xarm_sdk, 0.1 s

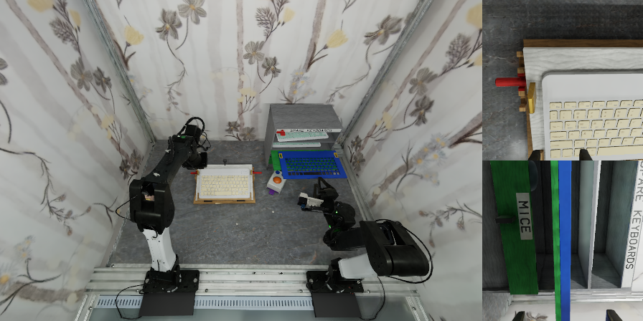R 343 -282 168, 99 13 1, -1 0 100, 49. L 434 239 154, 30 -7 -95, 1 -100 8, 25. Camera -107 61 878, 63 -1 -78, 0 -100 2
right.set_servo_cartesian([342.8, -282.5, 168.1, 89.6, 0.0, 97.7])
right.set_gripper_position(437)
left.set_servo_cartesian([433.9, 239.2, 153.7, 175.1, -17.6, 2.1])
left.set_gripper_position(220)

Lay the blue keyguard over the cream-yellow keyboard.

right.set_servo_cartesian([342.8, -282.5, 167.9, 89.6, 0.0, 97.7])
right.set_gripper_position(446)
left.set_servo_cartesian([427.7, 254.6, 160.2, 178.6, -19.0, 1.5])
